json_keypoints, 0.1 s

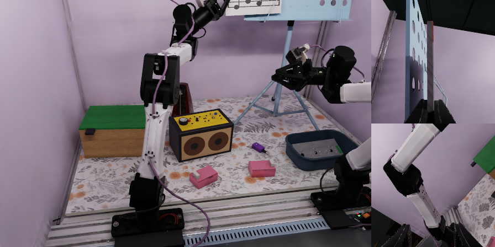R 237 -129 345, 11 99 4, 62 -3 -78, 30. L 436 -10 551, 16 -81 56, -98 -4 21, 4. Camera -568 289 688, 84 -13 -52, -15 -99 1
{"right": {"points": [223.6, -248.6, 340.0, 221.1, -128.6, 364.6, 251.9, -130.3, 325.9]}, "left": {"points": [417.4, 87.6, 483.8, 424.5, -10.3, 553.8, 447.8, -9.3, 548.8]}}

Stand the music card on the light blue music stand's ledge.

{"right": {"points": [223.7, -248.4, 340.2, 221.0, -128.4, 365.0, 252.2, -130.1, 325.9]}, "left": {"points": [420.4, 64.4, 480.5, 433.0, -34.2, 548.4, 452.5, -32.9, 543.7]}}
